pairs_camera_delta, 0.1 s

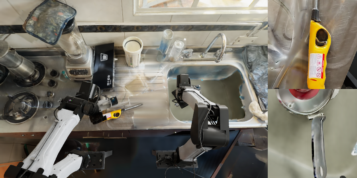R 292 61 899, 28 18 94, 46 84 -30, 66. L -156 114 738, 26 24 93, 34 88 -32, 72. Camera 841, 0 -37 -93

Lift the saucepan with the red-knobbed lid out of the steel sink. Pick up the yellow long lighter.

R: position x=+3 y=+9 z=+8 rotation rx=-1.6 ry=+1.6 rz=-0.1 grip=+1 | L: position x=+5 y=+8 z=+2 rotation rx=-1.5 ry=+1.2 rz=+1.7 grip=-1
